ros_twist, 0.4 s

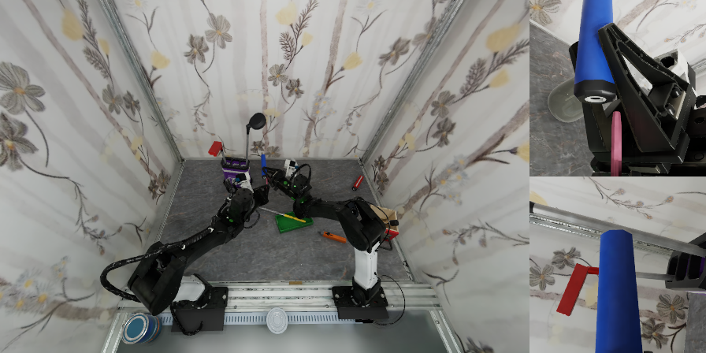R 450 58 244, 66 75 11, 25 -7 -97, 24. L 360 58 239, 82 -52 -24, -19 -64 75, 14. Camera -112 73 897, 63 -2 -78, -1 -100 1

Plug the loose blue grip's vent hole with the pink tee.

right_twist: {linear: {x: 0.000, y: 0.000, z: 0.000}, angular: {x: 0.00, y: 0.00, z: 0.00}}
right_gripper: {position: 0.000}
left_twist: {linear: {x: -0.001, y: 0.000, z: -0.001}, angular: {x: 0.00, y: 0.01, z: 0.00}}
left_gripper: {position: 0.000}
